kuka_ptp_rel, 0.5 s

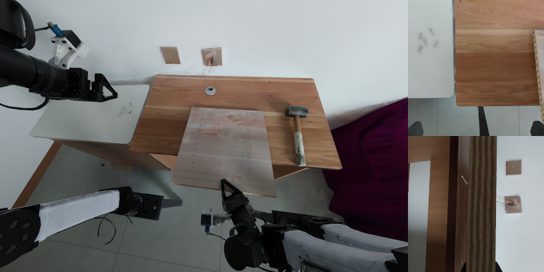R joints 100 91 17 37 66 -49, 104 -24 76, 84 48 -25, 27 3 96, 19. L joints 12 78 98 -84 6 11, 278 352 301, 45 -1 -89, -1 -100 0, 95. Camera 46 5 570, 43 11 -90, 12 -99 -7

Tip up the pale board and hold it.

R: PTP_REL {A1 -23.59, A2 -19.18, A3 13.51, A4 -26.31, A5 -25.08, A6 -6.83}
R: GRIP(5.7)
